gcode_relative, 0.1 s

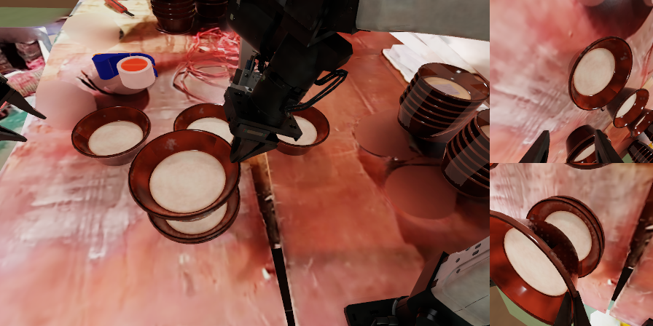R 233 -55 172, -6 41 -91, 7 -91 -42, 2. L 341 283 154, 29 -33 -90, 64 -63 44, 43. Camera -16 -14 465, 62 -13 -78, -13 -99 7

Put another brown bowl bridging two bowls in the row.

T1 G91 G1 X0.0 Y0.0 Z0.0 A0.0 B0.0 C0.0 S0.0
T2 G91 G1 X0.0 Y0.0 Z0.0 A0.0 B0.0 C0.0 S43.6
